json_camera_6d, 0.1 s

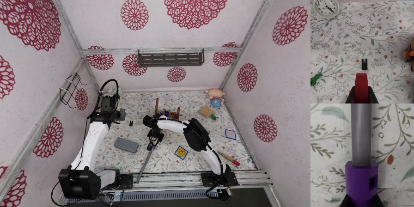R -3 279 905, -8 78 62, -91 -31 27, 22. L -216 59 801, 6 -3 100, 100 3 -6, 14. Camera 891, -1 -64 -77
{"right": {"position": [-0.003, 0.279, 0.905], "rotation": [-0.399, 0.540, -0.741, -0.913, -0.307, 0.268], "gripper": 0.022}, "left": {"position": [-0.216, 0.059, 0.801], "rotation": [0.032, -0.999, -0.028, 0.998, 0.034, -0.062], "gripper": 0.014}}

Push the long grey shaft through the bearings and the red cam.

{"right": {"position": [0.001, 0.245, 0.885], "rotation": [-0.408, 0.543, -0.734, -0.907, -0.332, 0.258], "gripper": 0.000}, "left": {"position": [-0.216, 0.058, 0.801], "rotation": [0.032, -0.999, -0.030, 0.998, 0.034, -0.062], "gripper": 0.000}}
